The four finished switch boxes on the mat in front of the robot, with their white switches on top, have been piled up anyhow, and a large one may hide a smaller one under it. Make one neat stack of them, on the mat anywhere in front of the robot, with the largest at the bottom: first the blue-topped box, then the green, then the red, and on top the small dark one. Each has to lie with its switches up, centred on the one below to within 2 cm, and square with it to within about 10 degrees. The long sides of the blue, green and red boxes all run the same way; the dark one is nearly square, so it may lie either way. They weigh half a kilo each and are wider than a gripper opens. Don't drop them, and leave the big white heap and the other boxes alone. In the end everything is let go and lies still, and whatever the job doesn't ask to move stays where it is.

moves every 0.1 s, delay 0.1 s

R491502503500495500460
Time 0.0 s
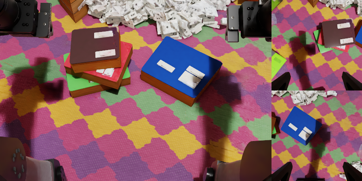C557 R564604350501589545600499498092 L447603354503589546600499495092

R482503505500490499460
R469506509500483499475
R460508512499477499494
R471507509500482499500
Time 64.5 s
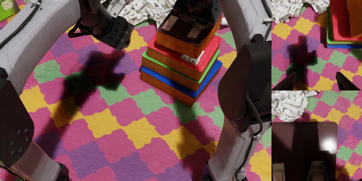C557 R545621377524592530584496446021 L491626370526588540584500446071

R499514499
R499509499502500503490
R498502501504500503490
R498499500505500504490
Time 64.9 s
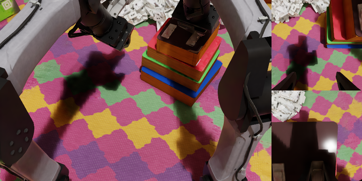C557 R544627377524593527584494446021 L491626370526588540584500446071

R498501497503500504490
R498503496502499504490
R498504497501499504490
R498504497500499503490
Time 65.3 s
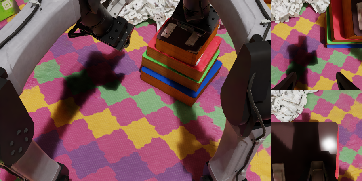C557 R544628377523592531584497446021 L491626370526588540584500446071

R498504497499499503490
R498504497499499503490
R498504497499499503490
R498504497499499503490
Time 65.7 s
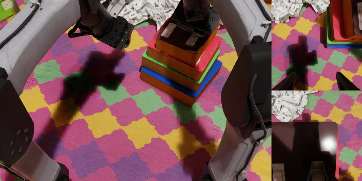C557 R544628377523592532584497446021 L491626370526588540584500446071

R498504498499499503490
R497504498499499503490
R496504498498499503490
R497504498498499503490
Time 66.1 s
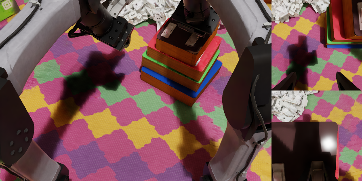C557 R544627377523592533584498446021 L491626370526588540584500446071

R497504498498499502490
R497504498
R497504498
R497503498
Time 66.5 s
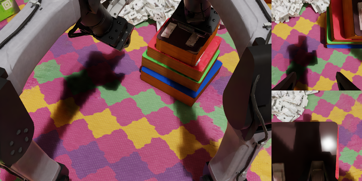C557 R544628377522592533584498446021 L491626370526588540584500446071

R498503498498500502514
R498503498498500501508
R498486498498500501512
R502470495
R505454484499501497515
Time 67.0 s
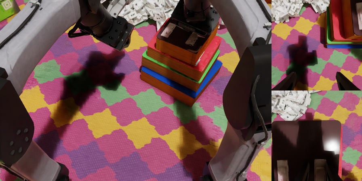C557 R542626377518593533585502448032 L491626370526588540584500446071

R510447470500502495513
R512464464498502494506
R511474465499502494500
R510479472501503494500
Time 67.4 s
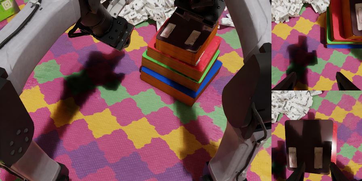C557 R542616373516593533585504448046 L491626370526588540584500446071

R510484477501503494500
R510489480500503493500
R511491481499503493500
R511490482500503493500
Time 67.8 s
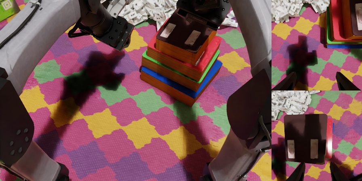C557 R542613369515593534585505448046 L491626370526588540584500446071

R512489484501503493500
R512489487501503493500
R511490489501502493500
R511491490501503493500
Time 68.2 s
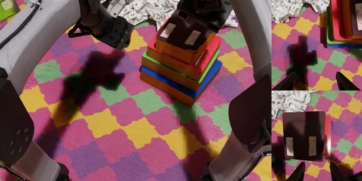C557 R543612367515593534585505448046 L491626370526588540584500446071

R511491491501502493500
R511491491501502493500
R511491492501502493500
R509493495501502494500
R507496498500502496500
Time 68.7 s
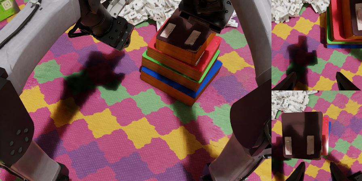C557 R544611365518592534585503448046 L491626370526588540584500446071

R504498501501502497500
R502498502
R500498502
R499499502
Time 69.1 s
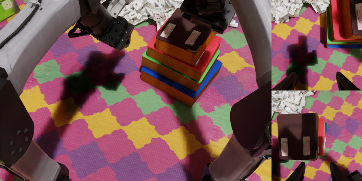C557 R545610364522591534584500446046 L491626370526588540584500446071

R499499502
R499499502
hold
hold
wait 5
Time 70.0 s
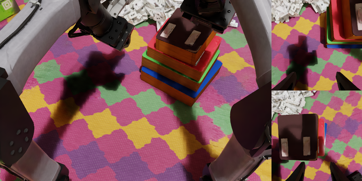C557 R545610364522591535584500446046 L491626370526588540584500446071

hold
hold
hold
hold
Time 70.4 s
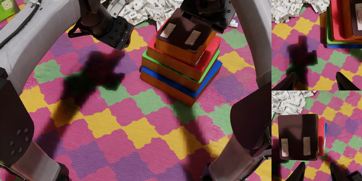C557 R545610365522591535584500446046 L491626370526588540584500446071

hold
hold
hold
hold
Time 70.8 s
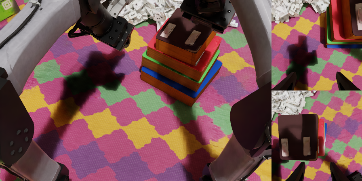C557 R545610365522591535584500446046 L491626370526588540584500446071

done
